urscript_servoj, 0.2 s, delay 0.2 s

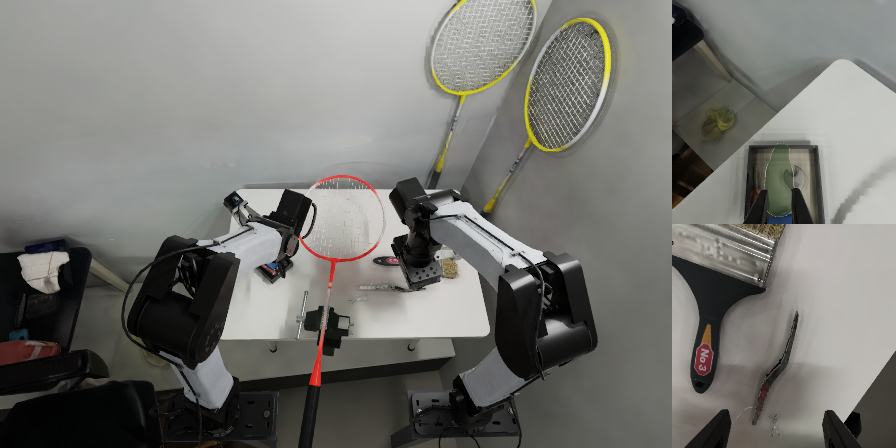R joints 19 93 64 -61 1 93, 262 -146 80, 0 -2 -100, -96 -27 1, 59. L joints -22 99 52 -21 -42 -60, 367 208 68, 51 51 -69, 72 -69 3, 17. Camera -98 39 859, 53 -3 -85, -2 -100 3
servoj([0.3270, 1.6290, 1.1141, -1.0653, 0.0222, 1.6197]) # right
rq_move(95) # right
servoj([-0.3818, 1.7289, 0.9140, -0.3688, -0.7246, -1.0554]) # left
rq_move(210) # left

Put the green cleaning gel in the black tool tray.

servoj([0.2629, 1.6142, 0.9677, -0.9243, -0.0027, 1.7701]) # right
rq_move(92) # right
servoj([-0.3799, 1.8019, 0.8635, -0.2874, -0.7151, -1.0623]) # left
rq_move(223) # left
